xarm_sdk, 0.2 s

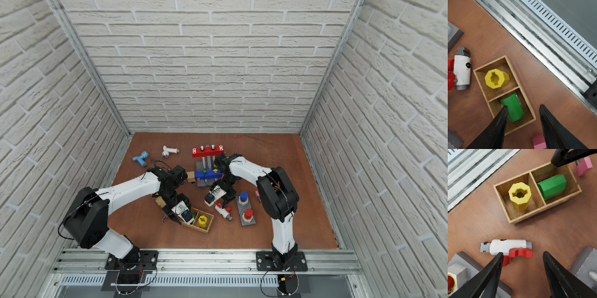R 229 -44 67, -34 34 -88, 69 72 1, 60. L 146 100 87, -35 -36 -87, -71 71 -1, 46. Camera -140 -73 889, 64 1 -77, 1 -100 0
right.set_servo_cartesian([229.1, -44.2, 67.2, 179.1, -28.5, 136.8])
right.set_gripper_position(575)
left.set_servo_cartesian([146.1, 100.1, 87.2, -179.6, -29.9, -135.1])
left.set_gripper_position(444)

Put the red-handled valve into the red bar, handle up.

right.set_servo_cartesian([225.1, -40.9, 50.6, 179.1, -28.6, 135.3])
right.set_gripper_position(577)
left.set_servo_cartesian([145.8, 100.3, 87.2, -179.6, -29.9, -135.1])
left.set_gripper_position(456)
